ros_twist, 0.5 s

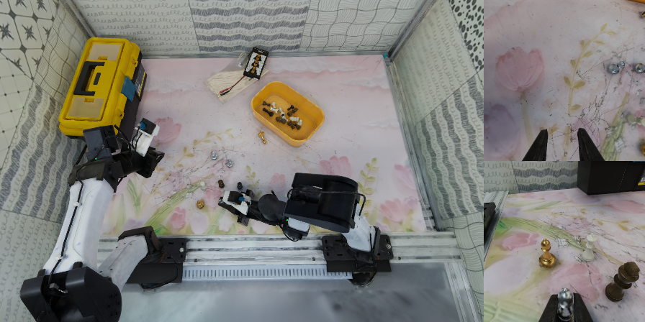R 140 93 27, 29 91 -28, 95 -30 0, 13. L 267 285 130, 54 -32 -77, -50 -86 1, 27. Camera -36 24 838, 36 1 -93, -1 -100 -2

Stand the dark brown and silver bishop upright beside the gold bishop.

right_twist: {linear: {x: 0.001, y: 0.002, z: 0.004}, angular: {x: 0.01, y: -0.01, z: -0.01}}
right_gripper: {position: 0.036}
left_twist: {linear: {x: 0.000, y: 0.000, z: 0.000}, angular: {x: 0.00, y: 0.00, z: 0.00}}
left_gripper: {position: 0.027}
